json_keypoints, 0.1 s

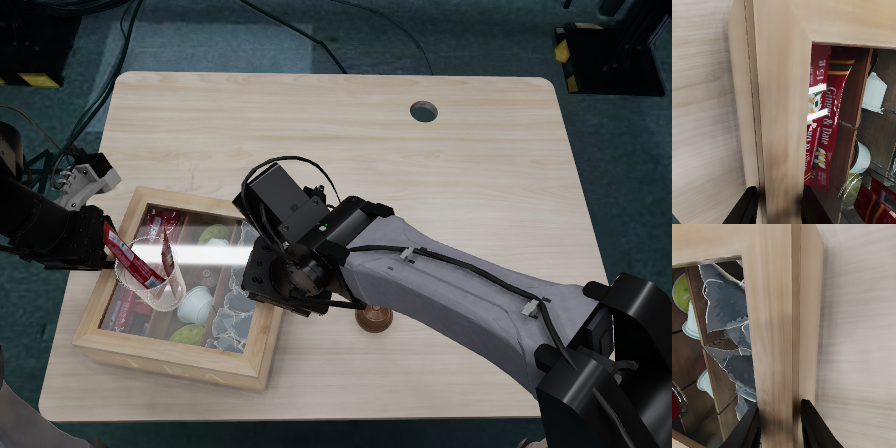R 248 59 88, 17 35 -92, -19 -91 -38, 30. L 289 268 86, -1 -43 -90, -16 -89 43, 31. Camera 2 1 727, 47 -4 -88, -2 -100 3
{"right": {"points": [227.8, 16.6, 199.1, 252.5, 81.3, 97.9, 243.0, 36.0, 79.0]}, "left": {"points": [290.1, 320.0, 194.3, 284.9, 245.1, 97.2, 293.1, 290.7, 75.2]}}

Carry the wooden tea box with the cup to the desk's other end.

{"right": {"points": [229.4, 17.1, 219.4, 256.2, 79.3, 118.4, 249.2, 43.9, 102.4]}, "left": {"points": [289.3, 321.8, 214.6, 288.5, 252.9, 114.3, 295.0, 288.6, 97.7]}}
